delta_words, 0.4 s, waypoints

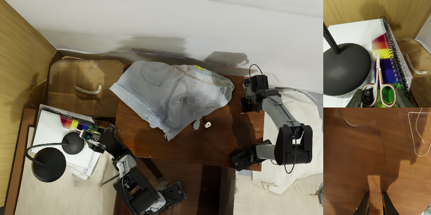R 399 1235 196, 0 100 1, 99 0 14, 20. L -320 1194 60, -82 46 35, 39 -1 92, 49. Camera 1248, 0 99 15, 100 0 0

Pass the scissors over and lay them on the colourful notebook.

R close 4 L down 1 near 1 tipaway 0 open 14
